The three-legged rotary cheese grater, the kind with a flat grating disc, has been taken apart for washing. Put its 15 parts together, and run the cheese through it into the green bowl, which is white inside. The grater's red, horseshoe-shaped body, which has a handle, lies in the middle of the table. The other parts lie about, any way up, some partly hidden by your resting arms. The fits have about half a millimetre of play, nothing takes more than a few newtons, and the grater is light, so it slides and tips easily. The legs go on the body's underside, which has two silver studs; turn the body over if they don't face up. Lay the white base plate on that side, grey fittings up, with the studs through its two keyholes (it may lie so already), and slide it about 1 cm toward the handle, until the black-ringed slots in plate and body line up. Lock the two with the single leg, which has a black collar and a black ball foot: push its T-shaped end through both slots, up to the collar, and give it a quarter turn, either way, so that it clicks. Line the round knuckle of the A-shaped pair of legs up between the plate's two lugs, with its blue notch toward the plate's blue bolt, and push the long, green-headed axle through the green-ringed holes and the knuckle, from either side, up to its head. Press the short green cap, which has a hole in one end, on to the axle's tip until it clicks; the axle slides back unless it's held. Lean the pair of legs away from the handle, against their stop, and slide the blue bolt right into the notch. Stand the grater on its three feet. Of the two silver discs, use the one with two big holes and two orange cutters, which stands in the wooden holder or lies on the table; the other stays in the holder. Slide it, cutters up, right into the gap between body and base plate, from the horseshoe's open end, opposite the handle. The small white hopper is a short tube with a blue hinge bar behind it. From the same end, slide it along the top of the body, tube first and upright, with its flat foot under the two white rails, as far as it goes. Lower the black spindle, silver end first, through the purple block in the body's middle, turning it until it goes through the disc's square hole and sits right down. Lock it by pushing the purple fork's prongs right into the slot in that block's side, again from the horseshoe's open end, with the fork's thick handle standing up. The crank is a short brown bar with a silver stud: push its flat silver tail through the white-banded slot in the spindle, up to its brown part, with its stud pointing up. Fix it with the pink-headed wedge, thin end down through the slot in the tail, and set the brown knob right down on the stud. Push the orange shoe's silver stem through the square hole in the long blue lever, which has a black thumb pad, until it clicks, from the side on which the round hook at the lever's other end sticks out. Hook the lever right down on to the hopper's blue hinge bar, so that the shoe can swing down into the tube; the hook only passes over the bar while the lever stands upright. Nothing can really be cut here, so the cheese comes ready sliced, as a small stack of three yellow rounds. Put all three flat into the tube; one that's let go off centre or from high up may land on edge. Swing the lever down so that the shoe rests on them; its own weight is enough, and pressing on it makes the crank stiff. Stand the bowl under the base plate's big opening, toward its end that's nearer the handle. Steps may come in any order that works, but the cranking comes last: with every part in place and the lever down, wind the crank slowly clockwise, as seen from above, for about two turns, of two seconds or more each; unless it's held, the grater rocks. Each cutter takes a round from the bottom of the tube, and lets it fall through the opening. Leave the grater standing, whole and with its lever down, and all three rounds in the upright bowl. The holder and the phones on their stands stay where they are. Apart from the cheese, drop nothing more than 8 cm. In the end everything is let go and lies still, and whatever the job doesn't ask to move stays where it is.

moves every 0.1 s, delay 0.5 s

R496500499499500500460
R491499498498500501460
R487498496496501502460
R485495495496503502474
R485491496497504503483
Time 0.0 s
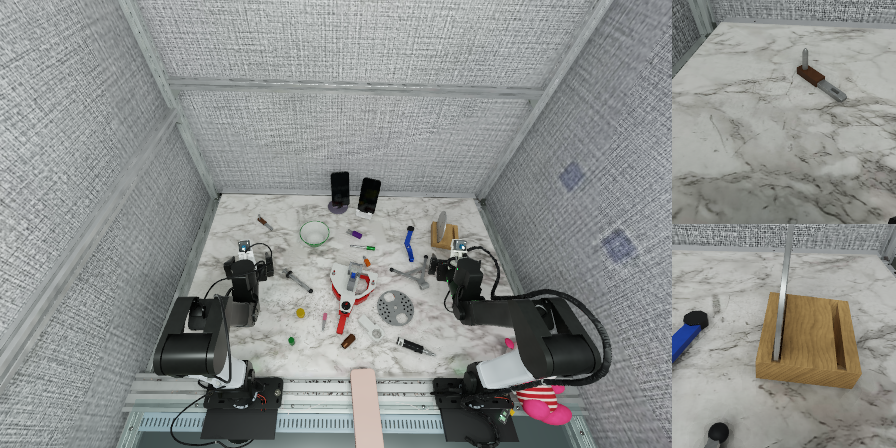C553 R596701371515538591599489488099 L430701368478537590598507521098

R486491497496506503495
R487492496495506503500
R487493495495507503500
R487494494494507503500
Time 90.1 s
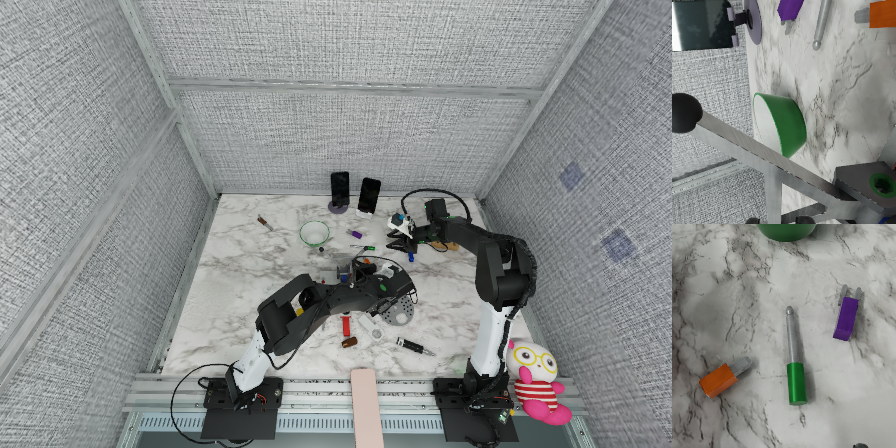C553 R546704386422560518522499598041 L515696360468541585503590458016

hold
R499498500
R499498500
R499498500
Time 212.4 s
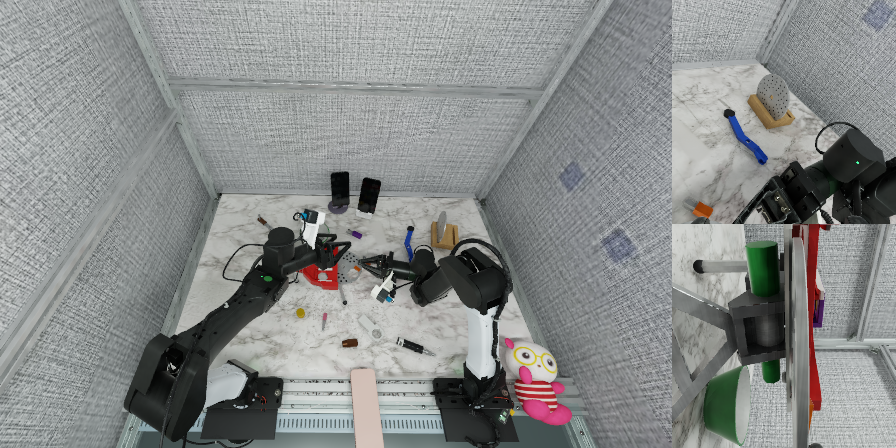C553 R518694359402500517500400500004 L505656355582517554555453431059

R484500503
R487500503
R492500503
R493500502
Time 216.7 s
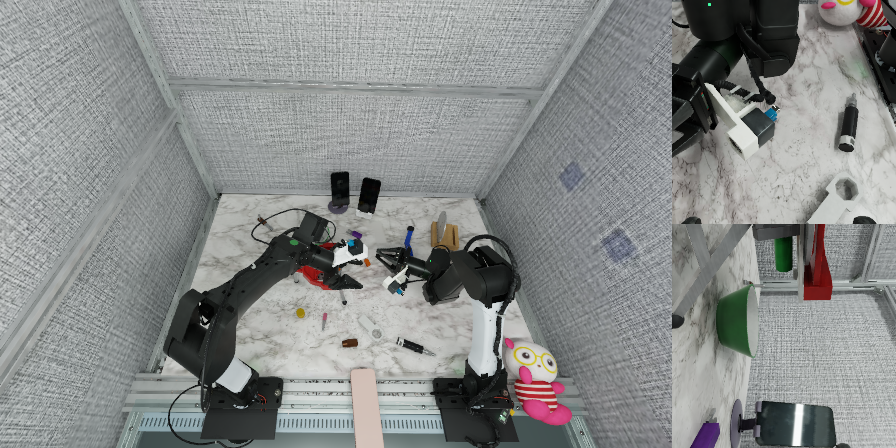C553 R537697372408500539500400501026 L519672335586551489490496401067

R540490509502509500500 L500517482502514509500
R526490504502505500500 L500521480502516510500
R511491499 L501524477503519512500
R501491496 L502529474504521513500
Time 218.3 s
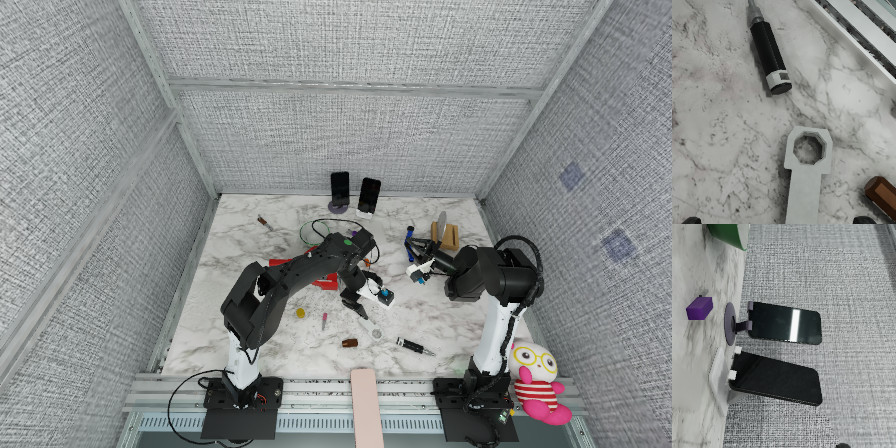C553 R560694380418499557500400498026 L528694321550579464435507425067

L491509487496505507500
L490506488496503506500
L490504489495502505500
L491503489495502505500
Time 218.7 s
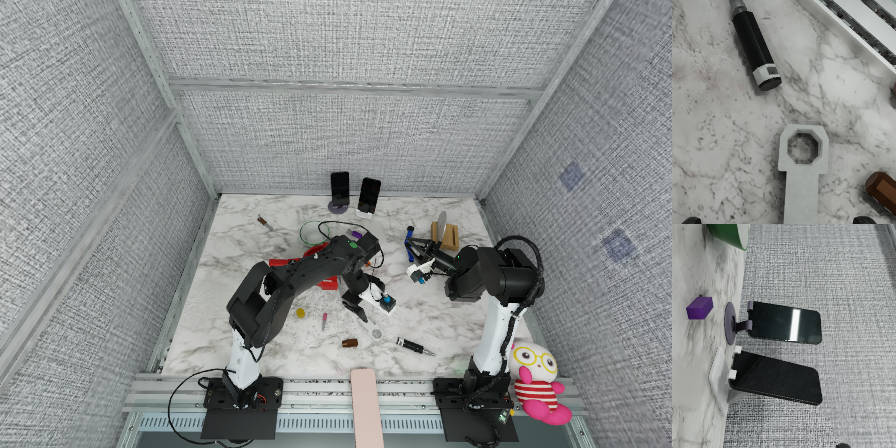C553 R560694380418499557500400498026 L529697320545581463430507429067

L491503489495502505500
L491503488495502505500
L492503490495502505500
L494503492496501504500
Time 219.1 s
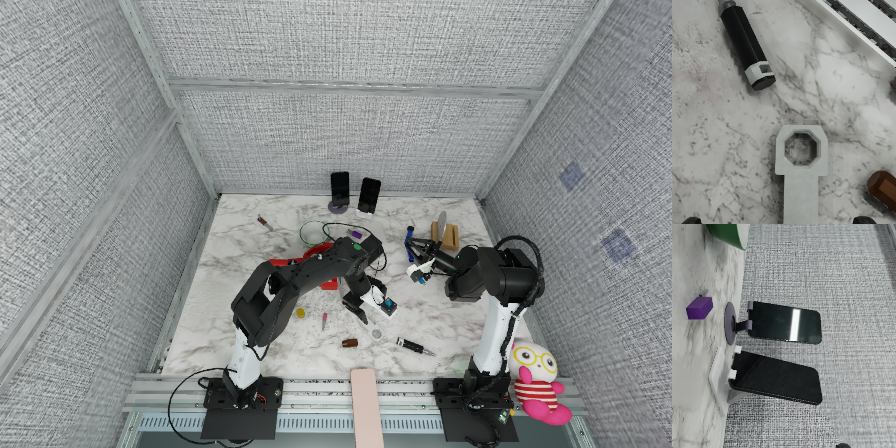C553 R560694380418499557500400499026 L529698319543582463428506430067

L496502495497500502500
L498500497
L499499498
hold
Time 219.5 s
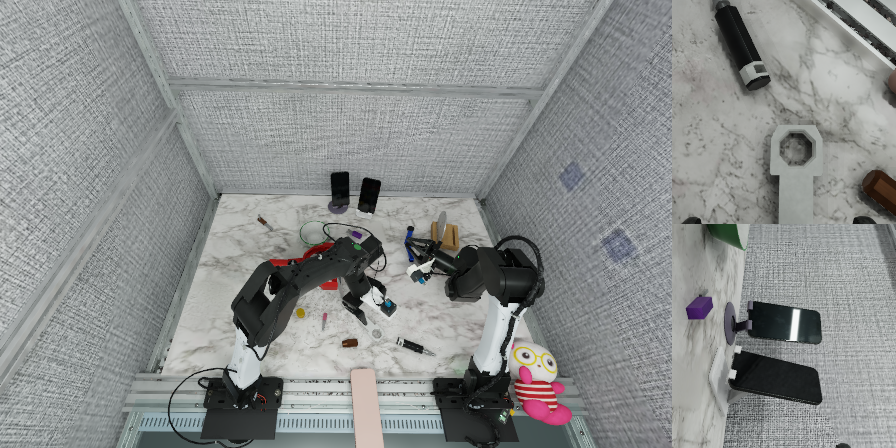C553 R560694380418499557500400499026 L528699318541582461427504431067

hold
L503508496
L506517493
L510528489
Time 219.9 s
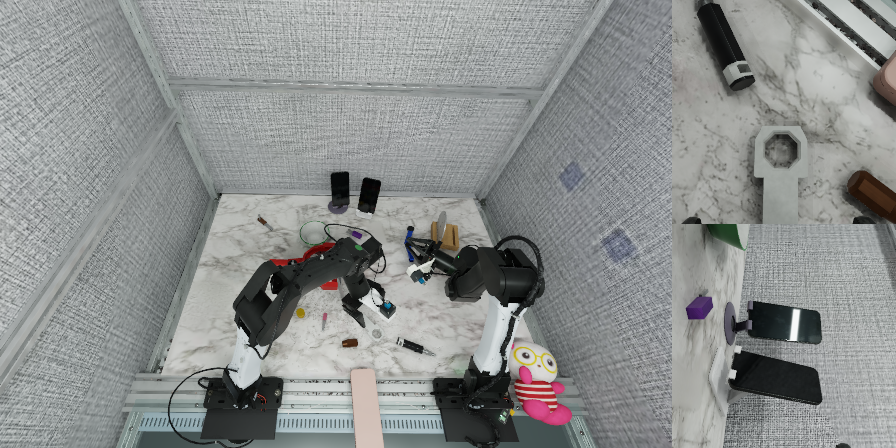C553 R560694380418499557500400499026 L527699317539582459427501432067

L513533490500500499500
L513529494
L512526497
L511521499501498498500
L510519498
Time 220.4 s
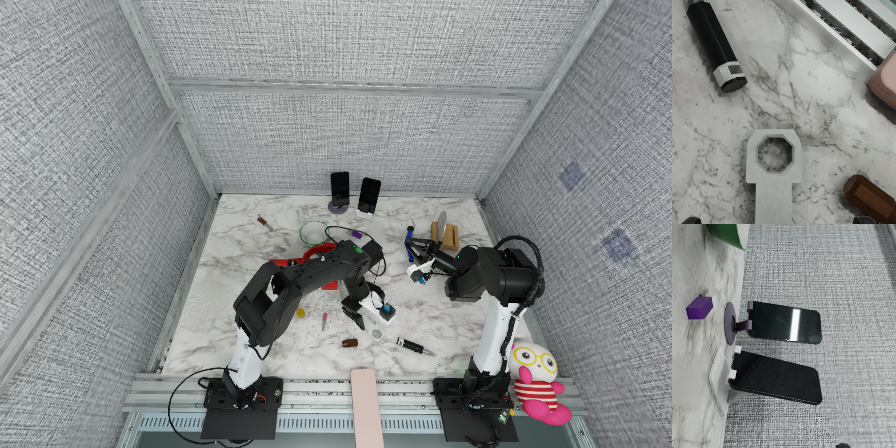C553 R560694380418499557500400499026 L528703314538582458426500433067

L509516499
L507515499
L506513500
L505514499
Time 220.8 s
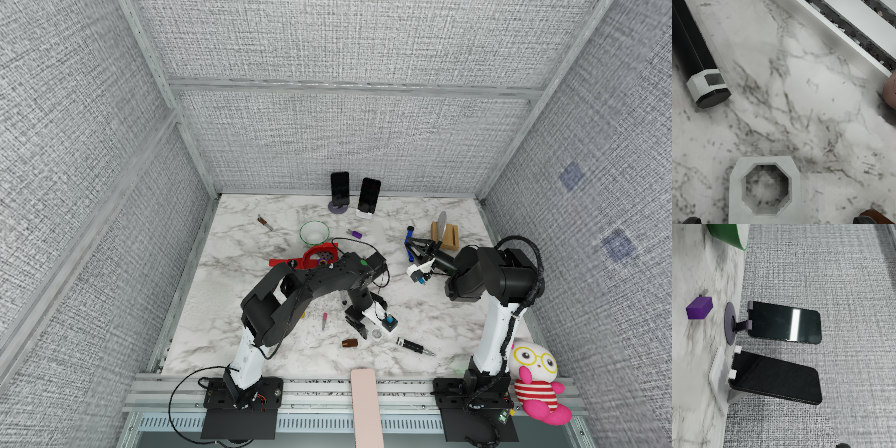C553 R560694380418499557500400499026 L530711311538582458425500434067

L505514498
L504514498
L504513498
L503510499
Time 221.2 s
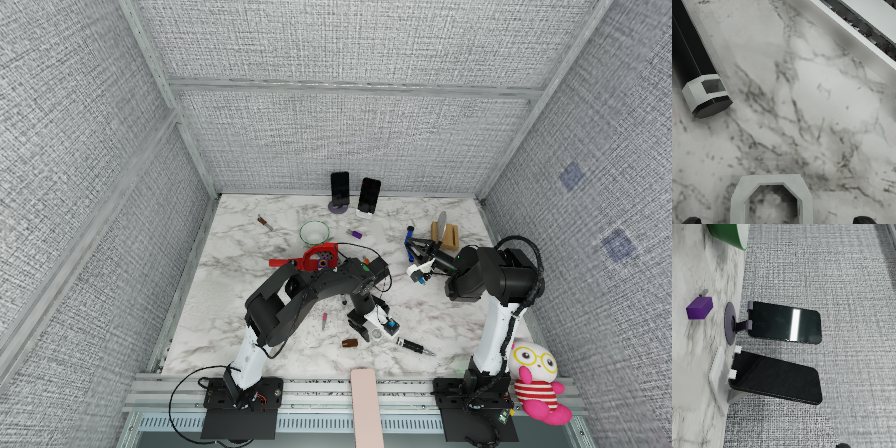C553 R560694380418499557500400499026 L532714311538582458425501434067

L502507500
L502506500
L501505500
L501506500
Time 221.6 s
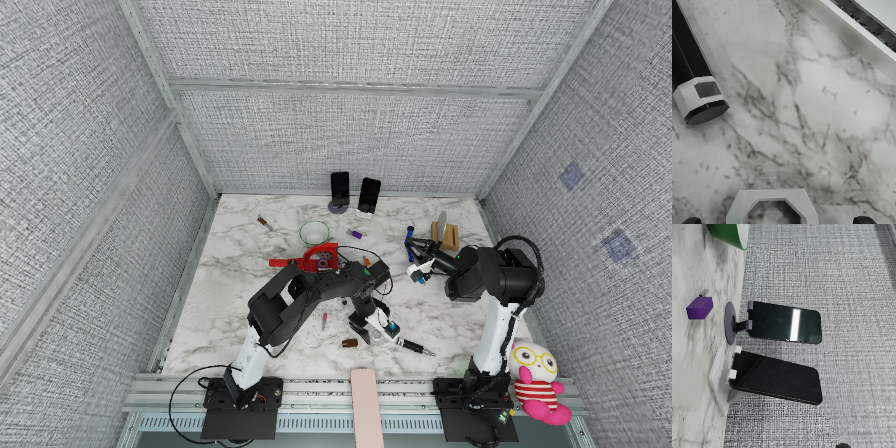C553 R560694380418499557500400499026 L533717310538582458425501434067

L501505500
L501505500
L500503500
hold
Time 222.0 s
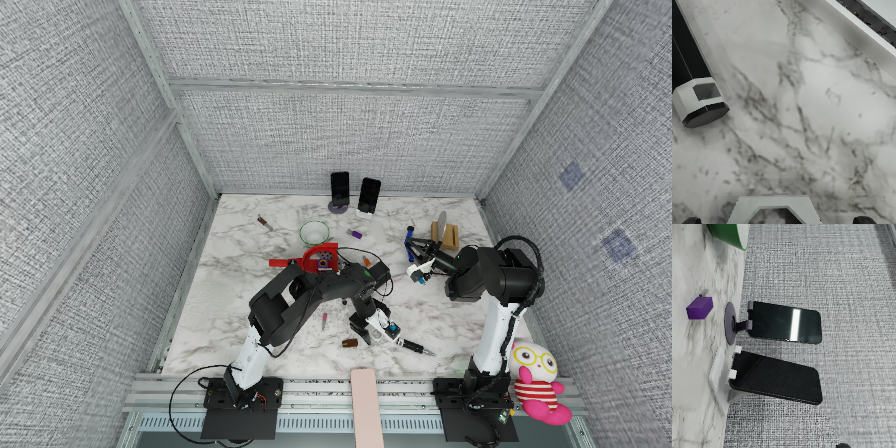C553 R560694380418499557500400499026 L533717310539582458425502433067

hold
hold
hold
L500500500500500500460
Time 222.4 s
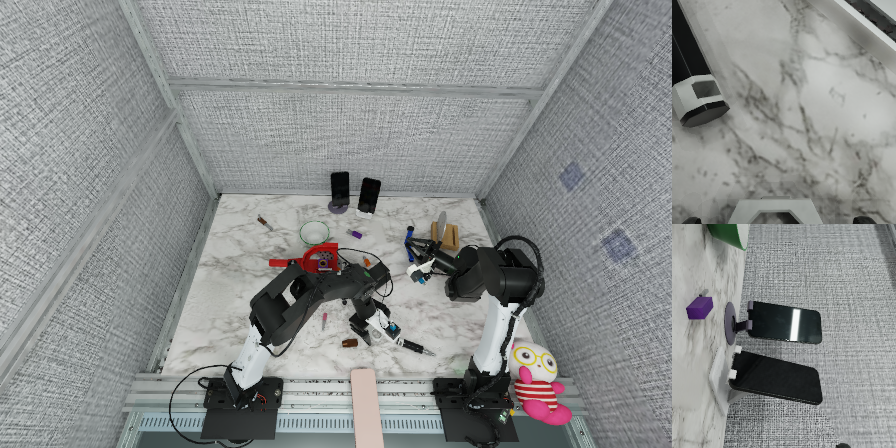C553 R560694380418499557500400499026 L534719310539582458426501433067

L500499500500500500460
L500500500500500500460
L500500500500500500461
L500500500500500500461
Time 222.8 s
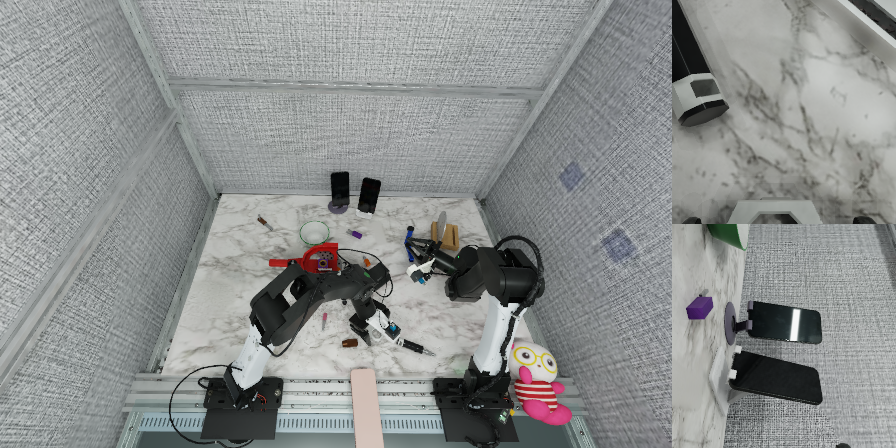C553 R560694380418499557500400499026 L534719310539582458426501432067

L500499500500500500461
hold
hold
hold
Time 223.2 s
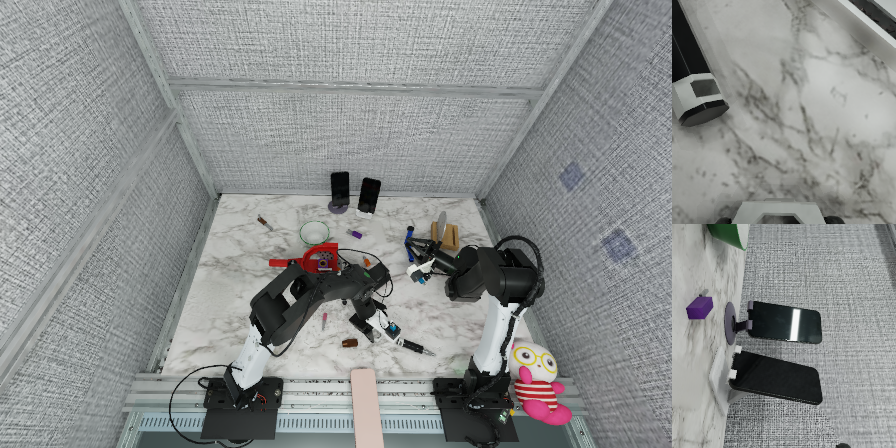C553 R560694380418499557500400499026 L534719310539582458426501432040

hold
R497498497496500504518 L500493500
R494494494491499508518 L500487500
R491490491486498512510 L500473503500497500490
R488485489484498515500 L500459506501494500490
R487484488481498517500 L501449513503487499490
R486486487479497519500 L500444519506480498490
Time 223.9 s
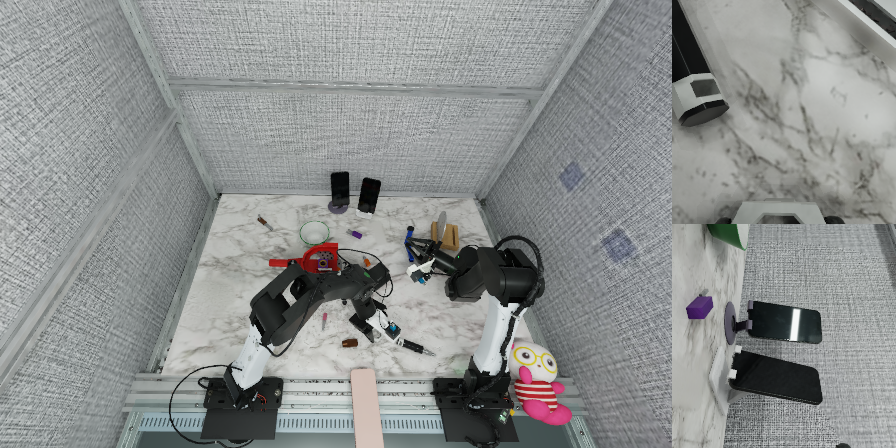C553 R560694380418499557501400500034 L534719310539582458426501432040

R487486488479497519500 L498448522506475498490
R488486489478498520500 L495456525505471499490
R487485488479498519500 L493465525504470499490
R487484488479498520500 L494470526504469498490
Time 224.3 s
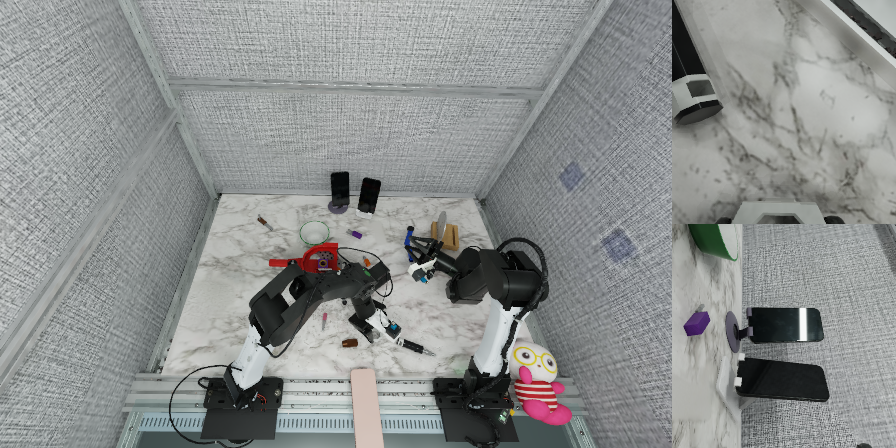C553 R559691377418498558513402515044 L533714309538582458429497430040

R487484488479498520500 L497469527504469496490
R488485488478498520500 L498467529504469494490
R488485488478498519500 L499465530504469492490
R488485488478498519500 L499466531504469491490
